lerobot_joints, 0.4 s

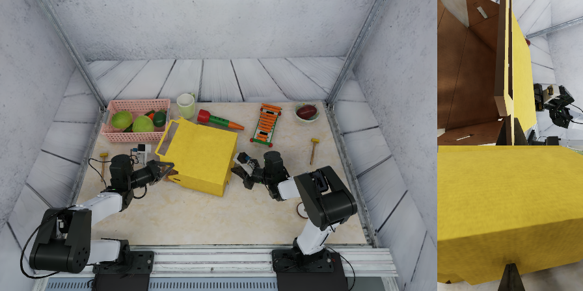R joints 18 99 29 39 -41 -21, 320 -83 77, 41 82 -39, 90 -45 0, 0. L joints -5 76 22 30 48 -51, 308 153 143, 54 -79 -28, -13 -41 90, 2. Camera -140 -36 950, 55 1 -83, 0 -100 -2
{"right_j1.pos": 18.4, "right_j2.pos": 98.6, "right_j3.pos": 28.7, "right_j4.pos": 39.1, "right_j5.pos": -41.2, "right_j6.pos": -21.4, "right_grip.pos": 0, "left_j1.pos": -4.5, "left_j2.pos": 76.4, "left_j3.pos": 22.0, "left_j4.pos": 29.5, "left_j5.pos": 47.9, "left_j6.pos": -50.9, "left_grip.pos": 3}

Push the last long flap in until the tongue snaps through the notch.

{"right_j1.pos": 23.1, "right_j2.pos": 103.4, "right_j3.pos": 31.7, "right_j4.pos": 44.7, "right_j5.pos": -36.6, "right_j6.pos": -16.2, "right_grip.pos": 0, "left_j1.pos": -4.8, "left_j2.pos": 76.9, "left_j3.pos": 22.2, "left_j4.pos": 28.8, "left_j5.pos": 49.3, "left_j6.pos": -50.3, "left_grip.pos": 0}
